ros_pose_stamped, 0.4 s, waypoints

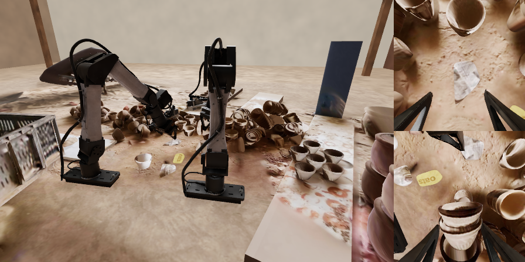R 303 -161 134, 3 24 -97, 99 -15 -1, 70. L 351 43 50, 42 -21 -88, -47 -88 -1, 88. Camera -603 -283 489, 91 17 -39, 18 -98 0
right_pose: {position: {x: 0.3034, y: -0.1610, z: 0.1340}, orientation: {x: -0.755, y: -0.645, z: -0.088, w: 0.083}}
right_gripper: {position: 0.0704}
left_pose: {position: {x: 0.3507, y: 0.0434, z: 0.0501}, orientation: {x: 0.942, y: -0.234, z: 0.234, w: 0.055}}
left_gripper: {position: 0.0881}

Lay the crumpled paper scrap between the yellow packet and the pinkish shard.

right_pose: {position: {x: 0.3034, y: -0.1608, z: 0.1341}, orientation: {x: -0.755, y: -0.645, z: -0.089, w: 0.083}}
right_gripper: {position: 0.0645}
left_pose: {position: {x: 0.3496, y: 0.0351, z: 0.0512}, orientation: {x: 0.938, y: -0.247, z: 0.237, w: 0.063}}
left_gripper: {position: 0.0879}
